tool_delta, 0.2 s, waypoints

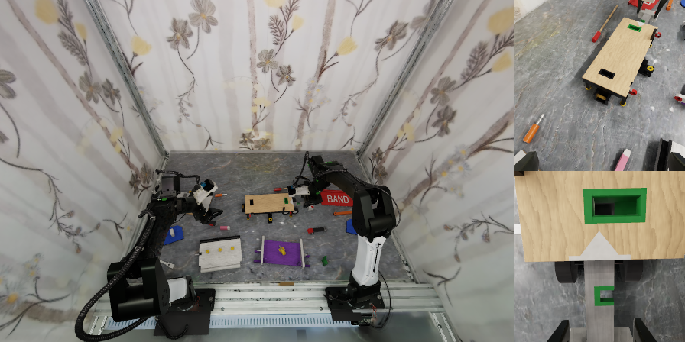R 229 831 511, -25 97 0, -6 -1 100, 46. L -159 716 429, 70 58 42, 52 0 -85, 94. Camera 893, 1 77 64, 100 -1 0

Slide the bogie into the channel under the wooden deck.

R497499488501500500499 L500500500500499500500
